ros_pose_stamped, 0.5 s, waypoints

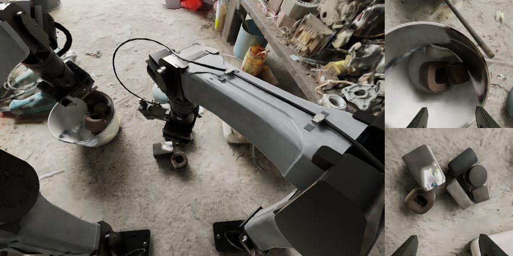R 283 -12 142, 7 4 -100, 94 -34 5, 66. L 402 286 178, 27 15 -95, 78 -62 12, 53. Camera 60 -10 557, 48 -8 -87, -8 -100 4
right_pose: {position: {x: 0.2830, y: -0.0124, z: 0.1425}, orientation: {x: 0.818, y: 0.573, z: 0.042, w: 0.004}}
right_gripper: {position: 0.0659}
left_pose: {position: {x: 0.4016, y: 0.2861, z: 0.1780}, orientation: {x: -0.885, y: -0.439, z: -0.154, w: 0.007}}
left_gripper: {position: 0.0535}

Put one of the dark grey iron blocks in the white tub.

right_pose: {position: {x: 0.2720, y: 0.0527, z: 0.0963}, orientation: {x: 0.667, y: 0.745, z: -0.001, w: 0.003}}
right_gripper: {position: 0.0662}
left_pose: {position: {x: 0.3195, y: 0.2789, z: 0.1993}, orientation: {x: -0.972, y: -0.129, z: -0.192, w: 0.033}}
left_gripper: {position: 0.0536}
